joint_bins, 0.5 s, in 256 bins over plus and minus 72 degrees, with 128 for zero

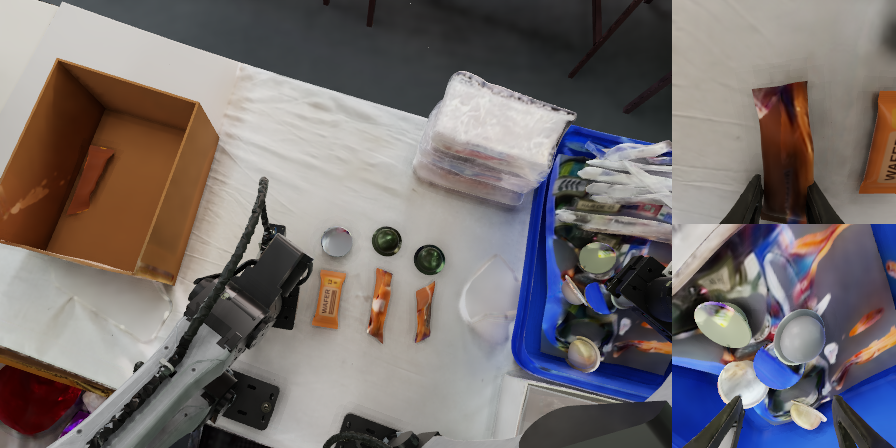R joints -36 114 95 -63 0 -12, 333 -395 106, 10 -7 -99, -40 -91 2, 64. L joints -17 61 29 -49 -4 -27, 163 117 41, 16 3 -99, 18 -98 0, 31. Camera 150 3 775, 21 7 -97, 33 -95 0

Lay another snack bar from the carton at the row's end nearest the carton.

127 134 124 139 127 121 175 128 132 122 137 128 128 72
